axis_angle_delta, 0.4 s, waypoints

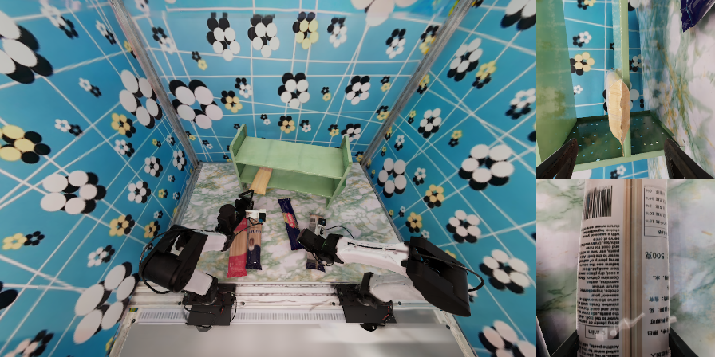R 202 -150 18, 48 -12 -87, -24 -97 0, 63. L 373 154 142, 88 -44 -15, -14 6 -99, 78. Camera -45 66 794, 64 1 -77, 0 -100 -1

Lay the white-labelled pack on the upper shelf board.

right position: -0.1 -0.1 6.3; rotation: -0.37 0.21 0.91 2.2; gripper: 4.2
left position: -1.5 -0.5 0.6; rotation: -0.04 -0.15 -0.99 4.1; gripper: 7.8
